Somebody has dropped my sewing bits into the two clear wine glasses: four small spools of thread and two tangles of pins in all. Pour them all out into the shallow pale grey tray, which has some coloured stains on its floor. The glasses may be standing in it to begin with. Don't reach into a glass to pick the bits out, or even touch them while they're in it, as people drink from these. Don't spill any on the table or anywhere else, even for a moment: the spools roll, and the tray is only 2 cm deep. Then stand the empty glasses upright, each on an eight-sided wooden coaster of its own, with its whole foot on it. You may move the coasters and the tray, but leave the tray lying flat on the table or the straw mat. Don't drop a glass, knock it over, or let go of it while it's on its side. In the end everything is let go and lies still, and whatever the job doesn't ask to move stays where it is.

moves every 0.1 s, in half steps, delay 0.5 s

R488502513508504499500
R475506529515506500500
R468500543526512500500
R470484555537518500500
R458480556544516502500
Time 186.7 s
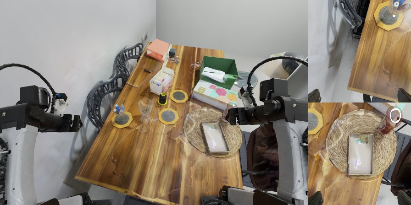C550 R588629336500587549600498504093 L410633330499590544600500502093

R444486553544512502500
R437492547540508503500
R435494548539506506500
R435492548540506508500
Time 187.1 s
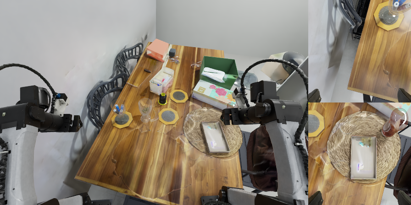C550 R584633339501586552600497503093 L410633330499590544600500502093

R431494547540504508500
R454482536533506506500
R454480536535506507500
R446480537536504509500
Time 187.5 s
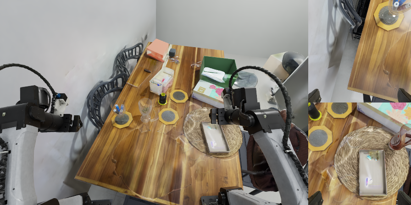C550 R573636345501577564600497503093 L410633330499590544600500502093

R429492537539500510500
R448486532532502509500
R450482535534504510500
R442482538535502512500
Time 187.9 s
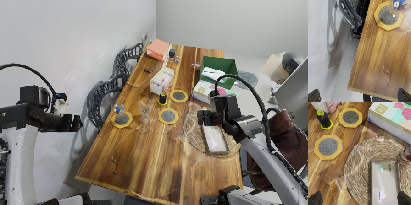C550 R562641350499569572600497505093 L410633330499590544600500502093

R423496538537498511500
R444494531528500510500
R444490533530502511500
R439484535534502514500
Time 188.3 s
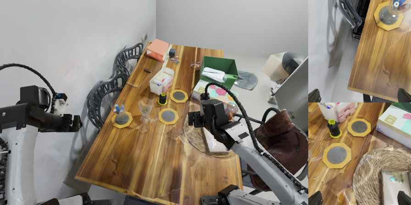C550 R552644353495560580600498507093 L410633330499590544600500502093

R422496536536500514500
R442496528529500512500
R445492529529502514500
R441486530534500514500
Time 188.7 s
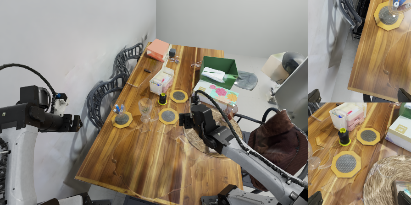C550 R542647357491551585599499511093 L410633330499590544600500502093

R422496531534498514500
R443498523526498511500
R446496522525500509500
R443492523530500510500
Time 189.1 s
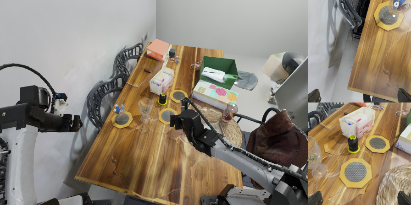C550 R532652360488542590599500514093 L410633330499590544600500502093

R428506525530496510500
R447506517522498506500
R451504518522498506500
R445500520525498507500
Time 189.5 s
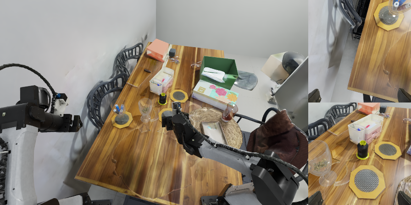C550 R522656363484533593599502516093 L410633330499590544600500502093

R430516524525496507500
R443506519519498505500
R444494521520498507500
R443482525522498511500
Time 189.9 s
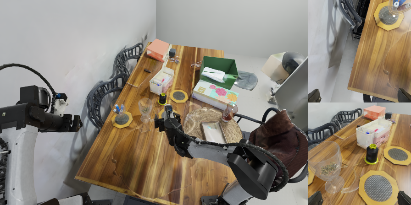C550 R512662366481525595598501519093 L410633330499590544600500502093

R438494527521498509500
R445508520515498505500
R456508514512498504500
R462496513512498504500
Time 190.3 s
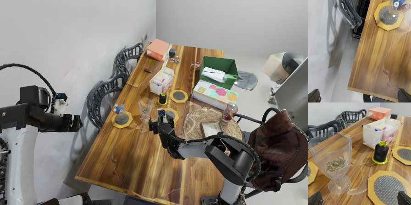C550 R504671368479521595598498522093 L410633330499590544600500502093

R466492512510500504500
R470494510509500505500
R473496509508500503500
R477498507506500504500
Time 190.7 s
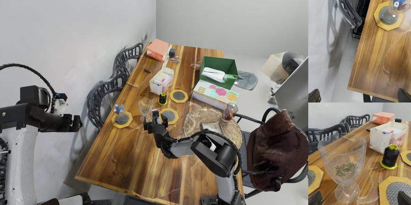C550 R496675371477516596597498523093 L410633330499590544600500502093

R477500507505500502500
R477498507505498502500
R476498505505498502500
R481496506505498502500
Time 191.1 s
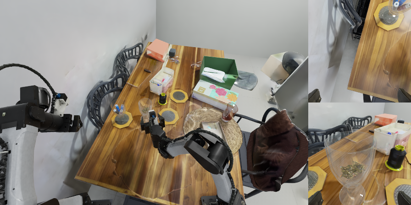C550 R493677373476513596597498524093 L410633330499590544600500502093

R482492503505498502500
R486490502506500504500
R486488502506500504500
R486488502506500504500
